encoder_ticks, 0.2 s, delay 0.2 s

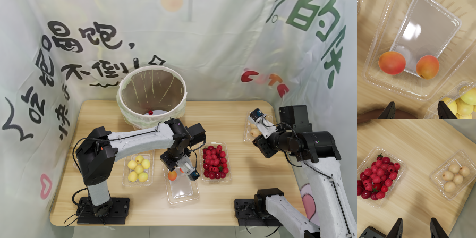R joints 7 51 66 -76 -7 -28, 189 -267 244, 47 18 -86, 56 -82 14, 34. L joints -61 103 79 -69 0 77, 153 31 97, -2 4 -100, -66 75 4, 51. Camera -152 21 898, 54 0 -84, 1 -100 1
2123,2624,2801,1182,1970,1728,34,1353,3222,2951,1265,2048,2923,51

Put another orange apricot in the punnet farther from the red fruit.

2123,2624,2801,1182,1970,1728,34,1331,3166,2880,1306,2051,2646,52
